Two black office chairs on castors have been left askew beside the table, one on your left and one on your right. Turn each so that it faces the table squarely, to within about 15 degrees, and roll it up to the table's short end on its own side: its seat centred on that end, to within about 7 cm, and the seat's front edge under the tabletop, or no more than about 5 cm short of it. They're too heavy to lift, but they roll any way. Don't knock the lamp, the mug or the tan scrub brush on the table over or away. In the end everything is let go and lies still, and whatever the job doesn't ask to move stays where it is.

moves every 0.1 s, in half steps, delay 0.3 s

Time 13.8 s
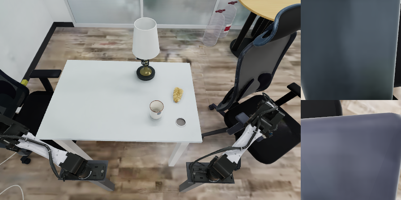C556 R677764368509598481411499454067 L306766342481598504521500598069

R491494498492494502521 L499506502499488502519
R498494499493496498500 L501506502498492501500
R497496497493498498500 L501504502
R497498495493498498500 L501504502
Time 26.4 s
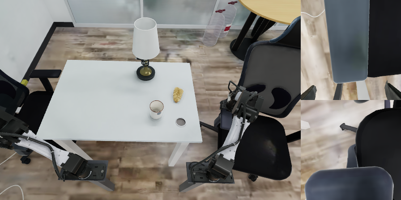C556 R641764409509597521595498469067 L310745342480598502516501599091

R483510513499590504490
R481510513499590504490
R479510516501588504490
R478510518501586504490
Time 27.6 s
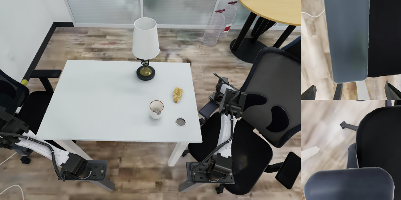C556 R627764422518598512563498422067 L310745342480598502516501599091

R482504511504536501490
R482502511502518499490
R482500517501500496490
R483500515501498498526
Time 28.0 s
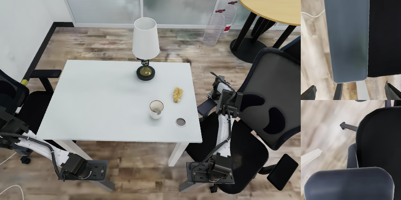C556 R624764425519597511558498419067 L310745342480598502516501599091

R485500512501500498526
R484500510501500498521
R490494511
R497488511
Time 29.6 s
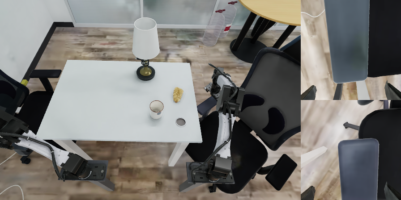C556 R617745425520597512558498419091 L310745342480598502516501599091

R502474501
R503478503
R501486504
hold
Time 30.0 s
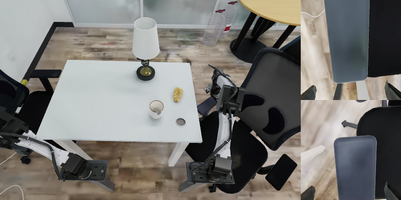C556 R617745423520597511558497419091 L310745342480598502516501599091

hold
hold
hold
hold
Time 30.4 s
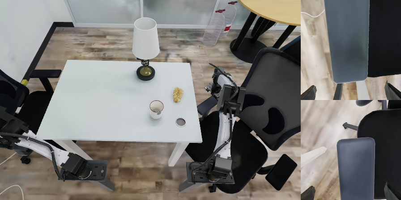C556 R617742424521597512558498418091 L310745342480598502516501599091

R506500490
R512496482
R535482454
R558462437
R592442402504496499500
R617432376504496499500
R625434352502492501500
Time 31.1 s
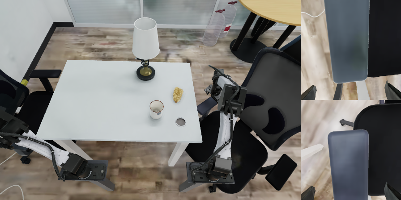C556 R617743418520597509558496419091 L310745342480598502516501599091

R623440344502490501500
R617448339502486501500
R613454340502482501500
R613462338501480502500
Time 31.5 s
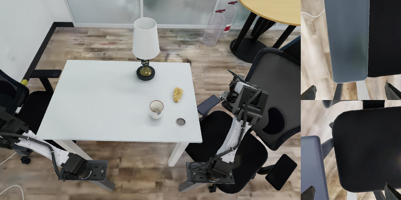C556 R635732395522597509555496416091 L310745342480598502516501599091

R615468340502480501500
R615482340503478503500
R613490338503476503500
R613510340503476503500
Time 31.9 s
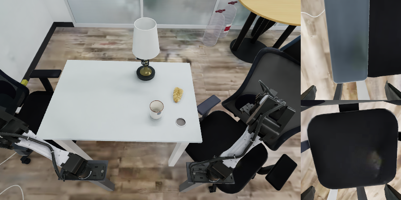C556 R656723366522597509554495416091 L310745342480598502516501599091

R620520349504474501500
R631546367504474501500
R625580378503474503500
R598602408503476505500
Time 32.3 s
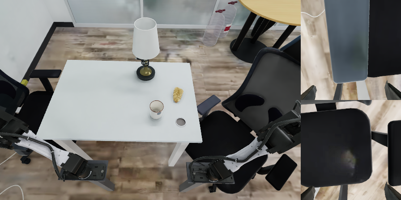C556 R676720335522597508554495416091 L310745342480598502516501599091

R578602434505478505500
R556576469507482502500
R543556489508486500500
R529534499508490498500
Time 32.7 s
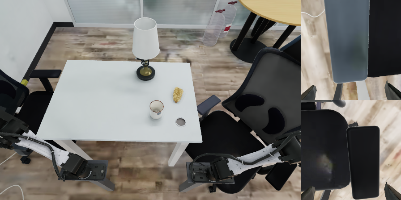C556 R695730313521598508558495419091 L310745342480598502516501599091

R521526503508492498500
R515524500506494500500
R515524500506496500500
R513526501506496500500
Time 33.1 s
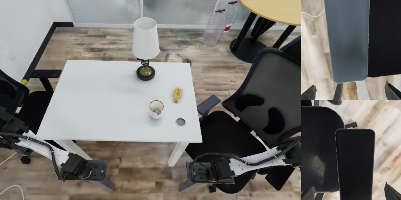C556 R700736310520598509562495422091 L310745342480598502516501599091

R510528499507496502500
R506524498507498502500
R506512500
R507500502
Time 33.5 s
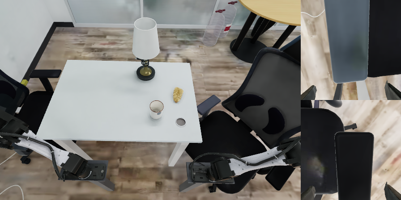C556 R701737310520597510563495423091 L310745342480598502516501599091

R505496503
hold
hold
hold
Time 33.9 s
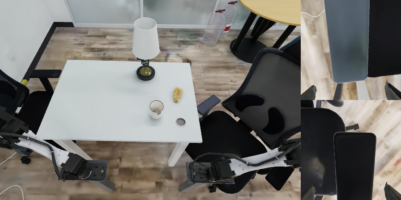C556 R702739310519597513564498423091 L310745342480598502516501599091

R506512498
R512524497
R516536498
R516542498
R515548500
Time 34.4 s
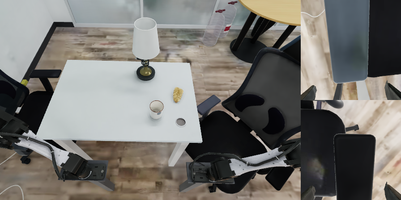C556 R703739310520597514564498423091 L310745342480598502516501599091

R514552505
R508552506
R506552507
R504548509
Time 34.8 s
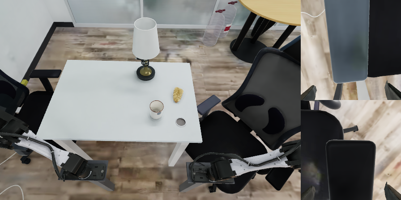C556 R706747311520597513564498423091 L310745342480598502516501599091

R507548513
R508548514
R509552512
R508542508
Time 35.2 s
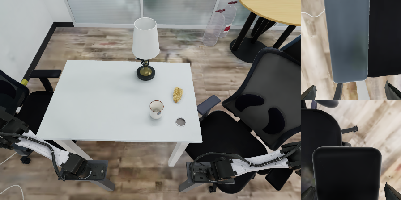C556 R708755311520597514564498423091 L310745342480598502516501599091

R503530505494502502500
R503516503494502500500
R503506503494502500500
R501504502494502500500
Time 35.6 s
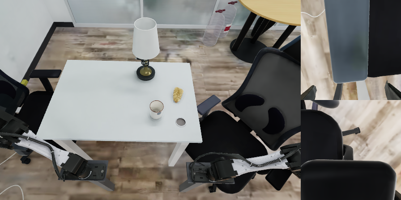C556 R709762312519597516564500423092 L310745342480598502516501599091

R501504502494502500500
R501504502494502500500
R501504502494502500500
R501504502494502502500
hold
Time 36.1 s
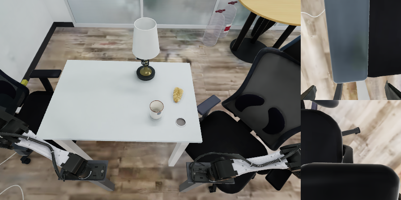C556 R709763312519597516564500423092 L310745342480598502516501599091

hold
R496500499
R496500499
R496500499
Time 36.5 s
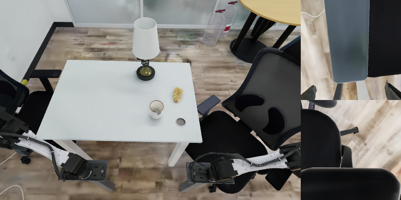C556 R710764313520597513564498423092 L310745342480598502516501599091

hold
R498500501500500500460
R498500501500500500460
R499500496500500500460
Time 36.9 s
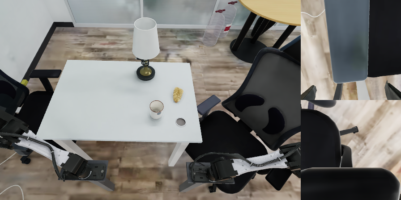C556 R710764313520597513563497423092 L310745342480598502516501599091

R499500496500500500460
R499500496500500500460
R499500496500500500460
R500498515504516501490
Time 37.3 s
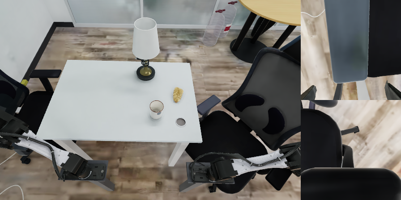C556 R709764313519597513564498423078 L310745342480598502516501599091

R502496531511532503490
R496496526514548507490
R492498525519564508490
R485498522519580509490
R476500519520594513490
R465500517518594514490
R458500515516594514490
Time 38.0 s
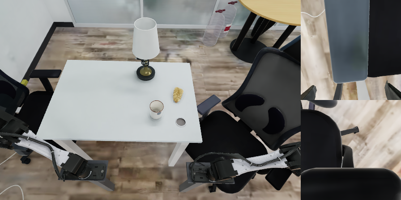C556 R710764314520597513563498422078 L310745342480598502516501599091

R452500513514592515490
R444502508512588513490
R444500506511584512490
R439500506511578512490
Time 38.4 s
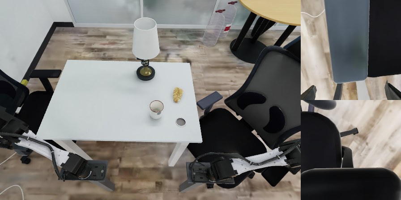C556 R706764316523597512555497416078 L310745342480598502516501599091

R438500508511572512490
R439500506511568510490
R439500506511564510490
R437500506510562508490
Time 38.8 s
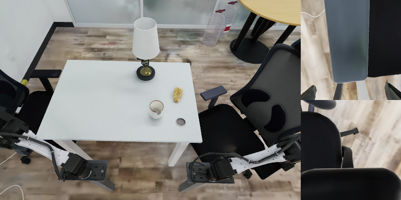C556 R699764320524597508541497409078 L310745342480598502516501599091

R438498508510560508490
R438498510510558508490
R441498511510556508490
R441498511510556506490
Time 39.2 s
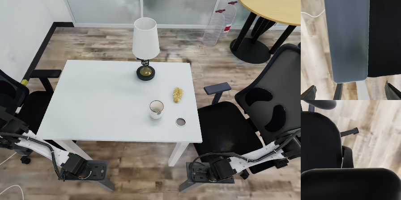C556 R692764323525597505529498404078 L310745342480598502516501599091

R441498513510556506490
R442496515510556506490
R444496515510554506490
R444496515510554506490
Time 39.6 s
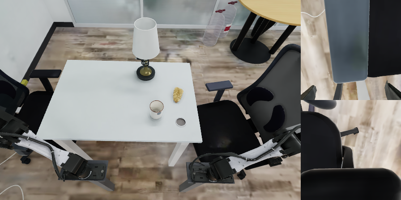C556 R685764325525597503520498402078 L310745342480598502516501599091

R446496514511554503490
R446496514511554503490
R448496514511552503490
R450496513511552503490
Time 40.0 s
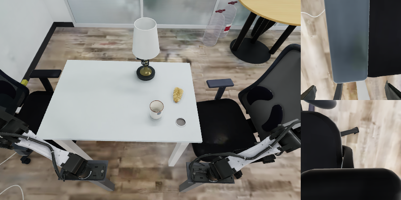C556 R678764328524597501513498401078 L310745342480598502516501599091

R450496513511552503490
R450496513511552503490
R452496513509550502490
R451494511509550502490
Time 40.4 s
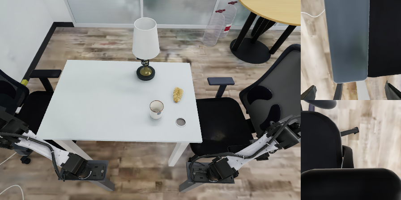C556 R671764332524597500506498400078 L310745342480598502516501599091

R454496508509548502490
R456496505509546502490
R461494502507544502490
R465494499506542500490
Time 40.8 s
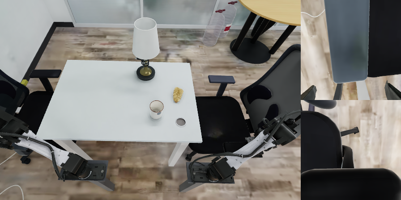C556 R665764335524597498500498400078 L310745342480598502516501599091

R467496494506540500490
R470496487505538503490
R474496494502518501490
R478494504501500502490
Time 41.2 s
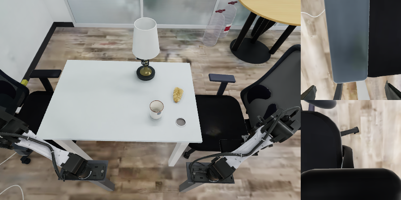C556 R660764338524597497496498400078 L310745342480598502516501599091

R481494499501500502515
R484494496501502502515
R484494496501502502512
R489492499
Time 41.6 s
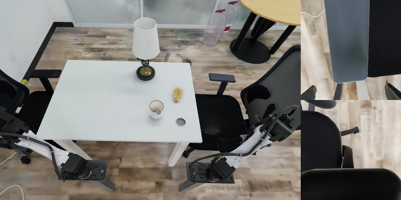C556 R658764338524597497494498400079 L310745342480598502516501599091

R489492499
R490492501
R479454499
R473418501
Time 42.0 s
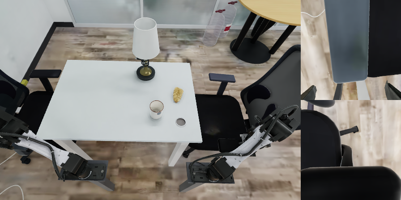C556 R657764338523597496493498400091 L310745342480598502516501599091

R474378503
R480362503502502493500
R495402503502502491500
R507452511504502491500
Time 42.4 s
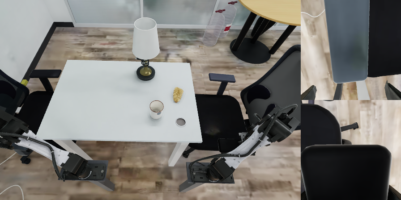C556 R652757338520598496495498400092 L310745342480598502516501599091

R505492503
hold
hold
hold
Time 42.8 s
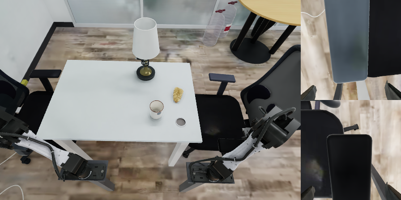C556 R651742338523597498494499400092 L310745342480598502516501599091

hold
hold
hold
hold
